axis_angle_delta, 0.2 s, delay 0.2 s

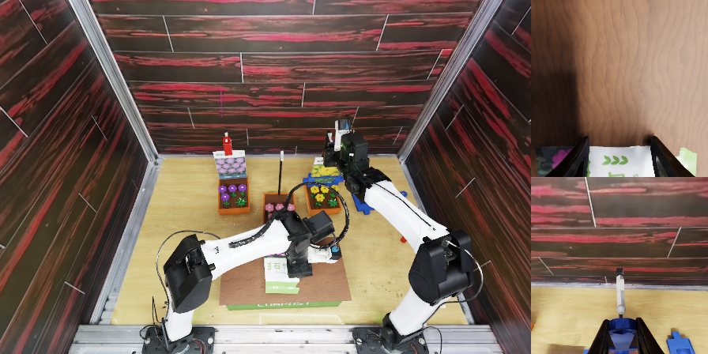R 516 -167 298, 93 7 -35, 7 -100 0, 26. L 177 -47 130, 0 -16 -99, -100 -3 0, 57. Camera -116 53 914, 63 0 -78, 0 -100 0

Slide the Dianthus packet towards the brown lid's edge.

right gripper: 1.5
left position: -0.1 4.9 -0.1; rotation: 0.97 -0.04 0.23 2.4; gripper: 5.8
